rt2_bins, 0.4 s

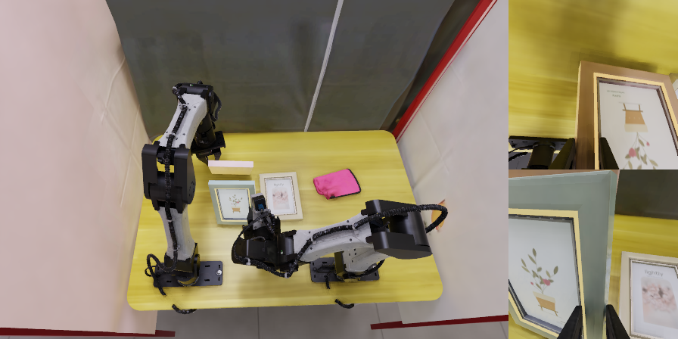R 157 32 109, 90 22 -38, 23 -97 -2, 20. L 306 157 130, -24 -10 -97, 21 -98 5, 21. Camera -169 49 944, 48 -2 -88, -3 -100 1

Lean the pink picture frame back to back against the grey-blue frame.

0 127 129 127 128 128 128 255 128 128 128 128 127 128 255
